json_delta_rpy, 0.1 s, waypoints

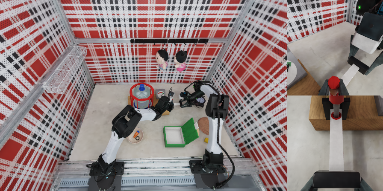R 442 -241 63, -7 68 -73, 99 10 0, 52. L 427 -139 126, 72 -62 -33, -65 -76 0, 16. Camera -140 91 837, 66 -2 -75, -2 -100 1

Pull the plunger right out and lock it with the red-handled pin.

{"right": {"position": {"x": -3.2, "y": -12.9, "z": 6.7}, "rotation": {"roll": 2.1, "pitch": -0.2, "yaw": -0.8}, "grip": 0.42}, "left": {"position": {"x": -1.6, "y": 1.9, "z": -8.0}, "rotation": {"roll": 0.9, "pitch": 0.6, "yaw": 0.2}, "grip": 0.00}}
